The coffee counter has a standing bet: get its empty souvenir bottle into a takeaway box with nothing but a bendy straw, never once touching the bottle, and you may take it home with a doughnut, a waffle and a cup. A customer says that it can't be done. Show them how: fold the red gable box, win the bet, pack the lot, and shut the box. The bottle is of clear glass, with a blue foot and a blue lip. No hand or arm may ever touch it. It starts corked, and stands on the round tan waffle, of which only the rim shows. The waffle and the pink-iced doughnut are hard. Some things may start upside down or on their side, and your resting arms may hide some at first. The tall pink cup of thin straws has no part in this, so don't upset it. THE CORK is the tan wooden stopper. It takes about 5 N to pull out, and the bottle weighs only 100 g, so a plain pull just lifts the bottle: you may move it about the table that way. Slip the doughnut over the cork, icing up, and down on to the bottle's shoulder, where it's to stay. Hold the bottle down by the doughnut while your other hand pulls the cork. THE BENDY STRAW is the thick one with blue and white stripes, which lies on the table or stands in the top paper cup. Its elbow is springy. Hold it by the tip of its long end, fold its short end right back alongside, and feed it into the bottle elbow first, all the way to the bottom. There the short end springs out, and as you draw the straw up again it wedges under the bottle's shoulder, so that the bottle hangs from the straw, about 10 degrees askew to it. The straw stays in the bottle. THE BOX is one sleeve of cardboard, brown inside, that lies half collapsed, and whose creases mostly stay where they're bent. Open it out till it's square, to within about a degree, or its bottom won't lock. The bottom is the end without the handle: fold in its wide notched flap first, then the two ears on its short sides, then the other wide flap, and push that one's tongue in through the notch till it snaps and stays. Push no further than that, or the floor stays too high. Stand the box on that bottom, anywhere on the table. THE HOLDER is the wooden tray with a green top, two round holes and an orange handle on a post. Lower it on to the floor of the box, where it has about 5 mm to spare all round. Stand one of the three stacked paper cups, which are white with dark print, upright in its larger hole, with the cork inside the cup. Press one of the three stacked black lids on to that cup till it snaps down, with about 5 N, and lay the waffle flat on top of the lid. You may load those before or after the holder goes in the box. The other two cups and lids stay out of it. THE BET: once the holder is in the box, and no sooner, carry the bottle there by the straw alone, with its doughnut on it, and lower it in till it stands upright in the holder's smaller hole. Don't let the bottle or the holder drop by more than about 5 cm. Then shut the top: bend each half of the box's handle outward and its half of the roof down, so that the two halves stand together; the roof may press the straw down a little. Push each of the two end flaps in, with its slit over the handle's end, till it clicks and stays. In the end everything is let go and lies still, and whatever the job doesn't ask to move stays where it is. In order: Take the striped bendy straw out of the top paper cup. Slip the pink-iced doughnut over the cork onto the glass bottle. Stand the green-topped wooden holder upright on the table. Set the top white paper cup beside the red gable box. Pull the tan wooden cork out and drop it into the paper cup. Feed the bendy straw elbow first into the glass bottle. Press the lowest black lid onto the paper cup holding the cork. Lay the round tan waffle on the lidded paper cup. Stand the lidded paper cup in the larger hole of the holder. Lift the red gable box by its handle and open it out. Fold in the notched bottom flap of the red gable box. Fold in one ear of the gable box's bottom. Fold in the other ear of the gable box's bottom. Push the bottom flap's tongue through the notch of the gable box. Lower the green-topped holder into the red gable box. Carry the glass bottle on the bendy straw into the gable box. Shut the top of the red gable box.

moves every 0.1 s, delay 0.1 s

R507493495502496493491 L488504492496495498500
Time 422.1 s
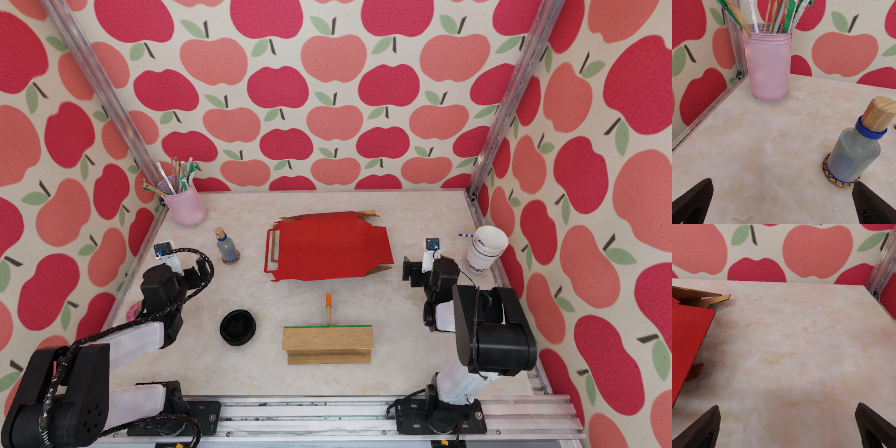C550 R557697384503539592600499497093 L389686378478529593597498523094

R514486490503493487491 L475508485492490495500
R518480486505489482485 L466510477488485493500
R517475485506487479489 L461509474487482491500
R506482489504487483494 L472506481489486493500
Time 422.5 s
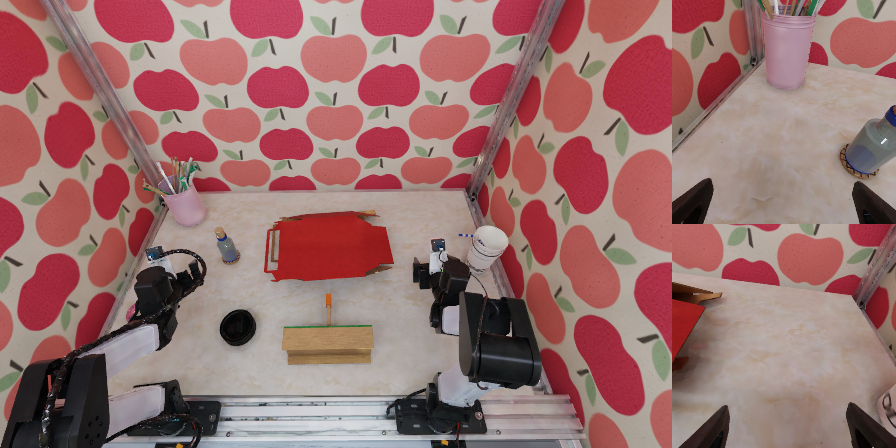C550 R563694381505536593599488499078 L382689373472537588595497532094

R503486488503486482490 L471505481489485493500
R505486486502485481490 L468507478487484492500
R504489488502488485495 L472503481490486494500
R505485488503487483490 L471501478490485494500
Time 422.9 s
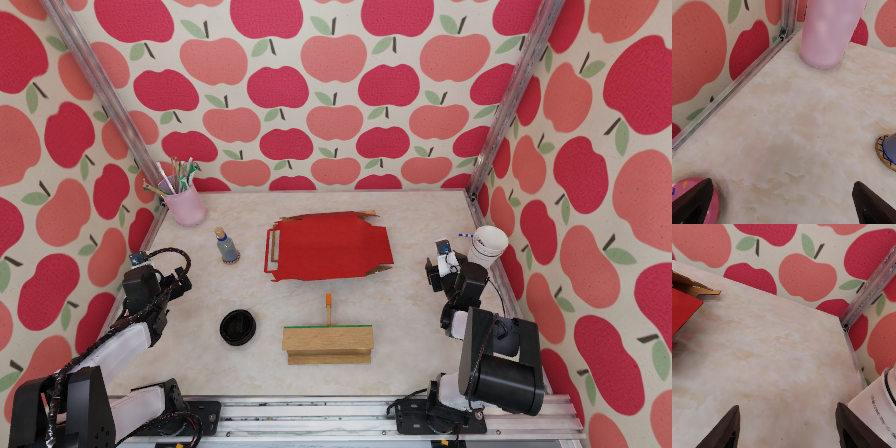C550 R569688378503531595595470507065 L374692367463550578589495546094

R504485488503485482490 L471503475489484493500
R502487490502487485494 L475500480491486494500
R504481492504487484490 L474499477490485494500
R505477494505485481490 L472501473488484493500
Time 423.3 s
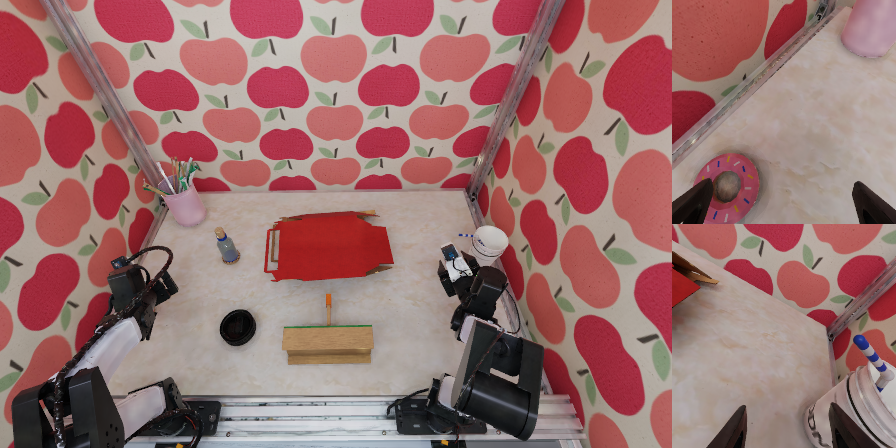C550 R573685374500530596589456514054 L366694360457561566582495558094

R503479496505487485495 L476500477491486495500
R505475497506487483492 L475504476489485494500
R504474497505485482492 L475510473487484493500
R507469497506484479493 L477521481489485495500
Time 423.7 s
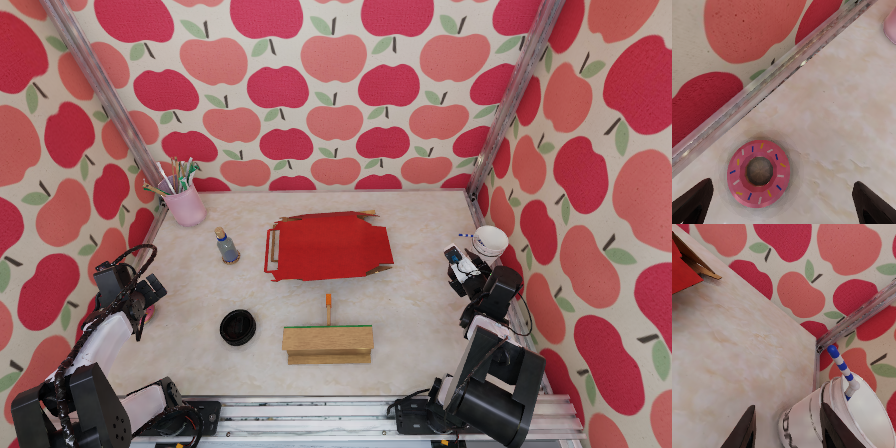C550 R577681373496526596579442519041 L359695354453570554573497568094

R510466496507484477500 L484531493493489498500
R501476496505486483500 L493525499496494500500
R500479496504486483500 L494513500499495502500
R502478495504485482500 L494498502502496503500
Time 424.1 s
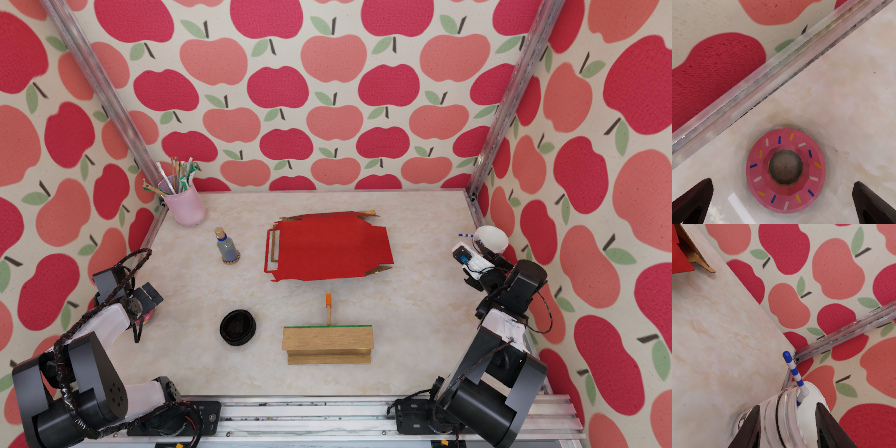C550 R583673372491522597563426523037 L356704350452577541566501575094

R508475497506485479500 L494494503503497503500
R509477498507484478500 L495496501502497502500
R501490499504487485500 L495497500501497502500
R496504500501490493500 L496498499501497502500
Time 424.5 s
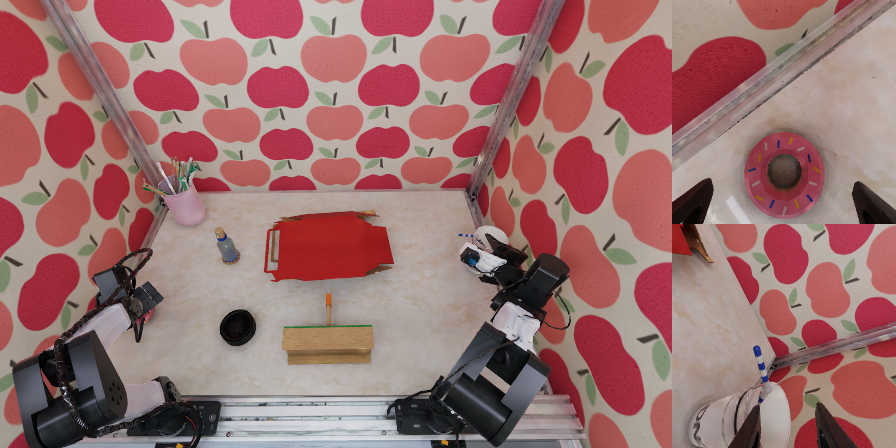C550 R589665372486519597543413523037 L355704351451576542566500575094

R493510501500493498500 L496498499501497502500
R494512503499495500500 L496498499500497502500
R495511503500496501500 L496499498500498502500
R495509502500497501500 L496499498
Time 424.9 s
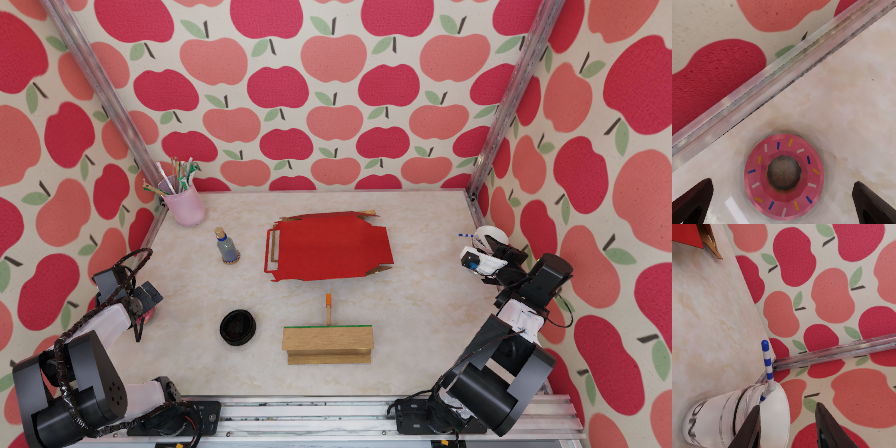C550 R590668373483520597539411525037 L355704351451576543565500576094

R495510502501497501500 L497499498
R494510502500497501500 L497499498
R494511503500497501500 L497499498
R494507502 L497499498
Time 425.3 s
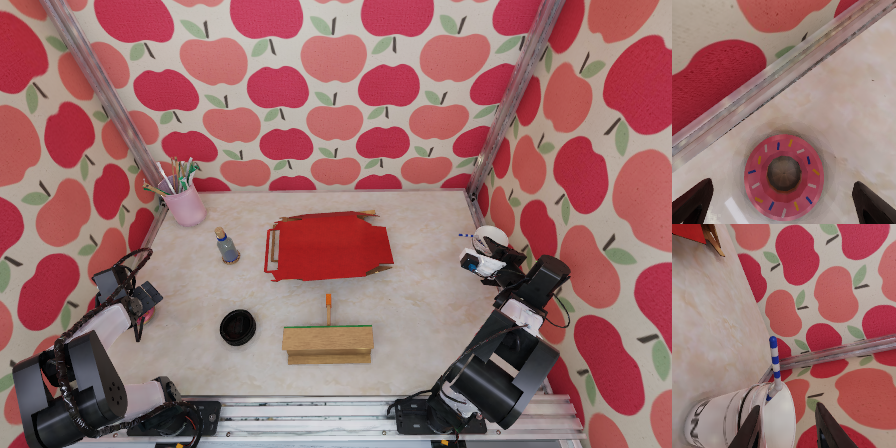C550 R590670373483520596538411525037 L355704351450576543565500576094

R495505501 L497499498
R495503500 L497499498
R495503500 L497499498
R495504499 L497499498
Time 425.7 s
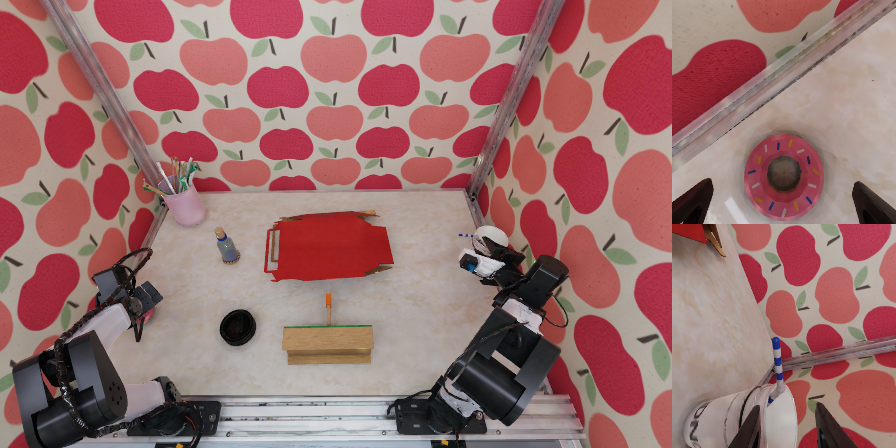C550 R590671374482520596538411525037 L355704351450576543565500576094

R495504499 L497499498
R495504499 L497499498
R495504499 L497499498
R495504499 L497499498
R495504499 L497499498
R495504499 L498499499
R495502500
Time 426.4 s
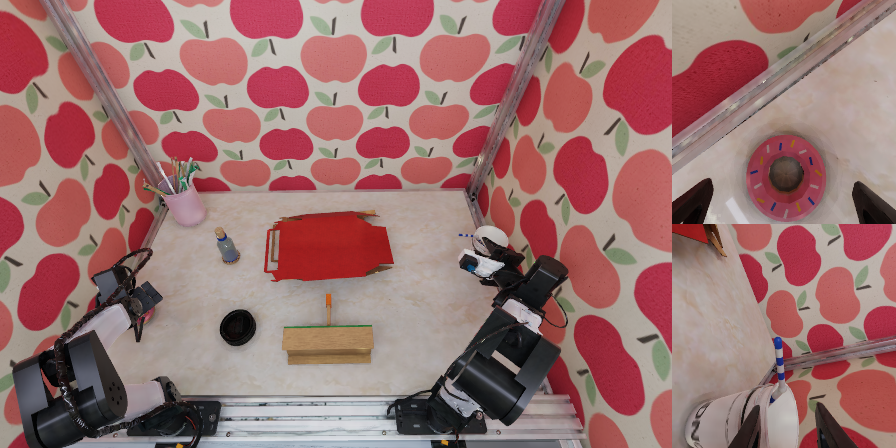C550 R590671374482520596538411525037 L355704351449575542565501576094

R496501500
R497499500
R498500500
R498500500
R498500500
R498499500
R498499500
R498499500
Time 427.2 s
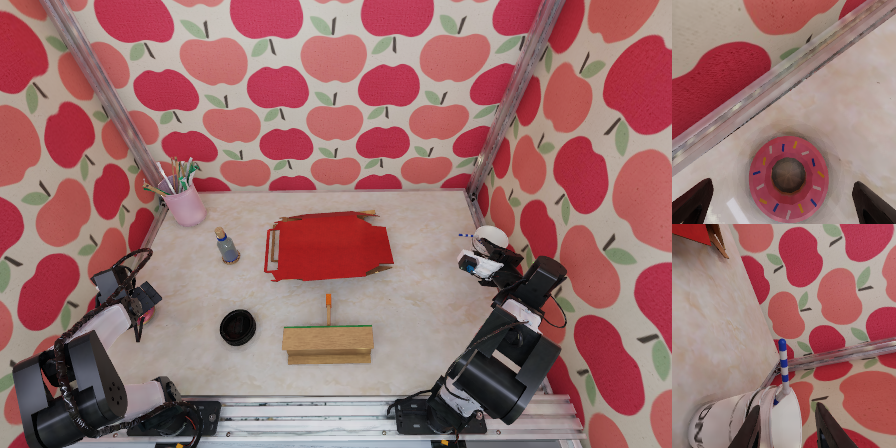C550 R589672374481520596538411526037 L354704350449575542564501577094

hold
hold
hold
hold
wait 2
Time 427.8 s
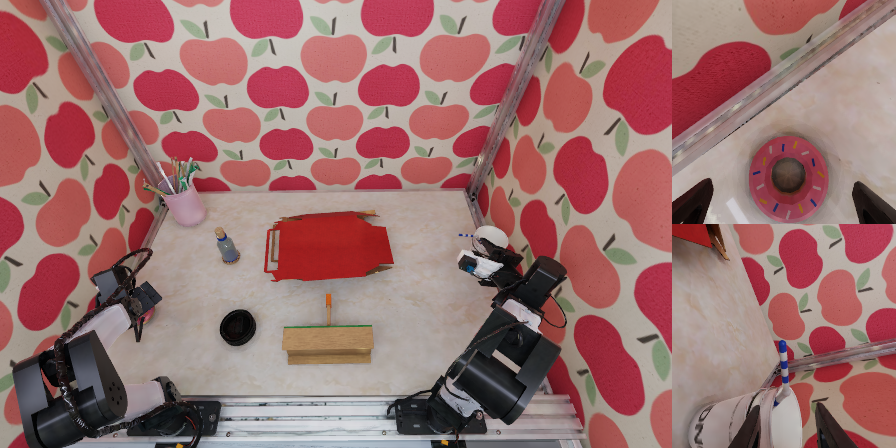C550 R589672374481520596538411526037 L354704350449575542564501577094

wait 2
R497501507500500499500 L500507501
R494503514501500498500 L499514503
R493504520501500497500 L499521504
R496504523501502496500 L499526504
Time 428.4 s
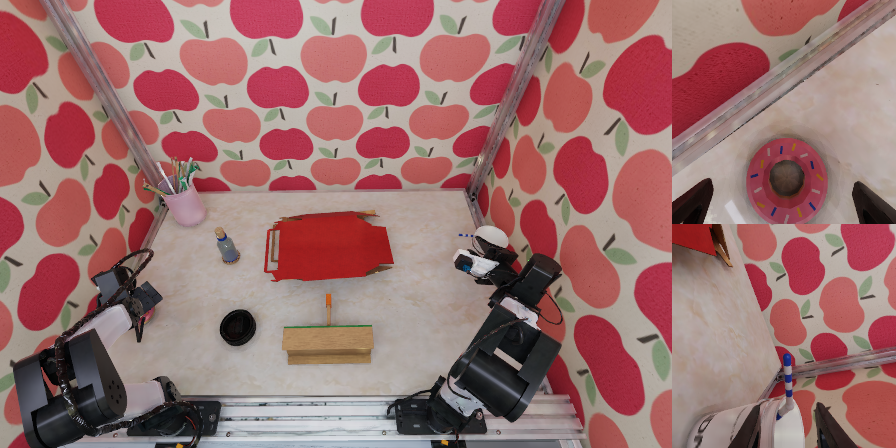C550 R586673376477519595537411527037 L354705351449575542564501577094

R500501523502503495500 L498524505
R501498524503504494500 L497521506
R506493518503505495500 L497513505
R509490513503505496500 L498507504
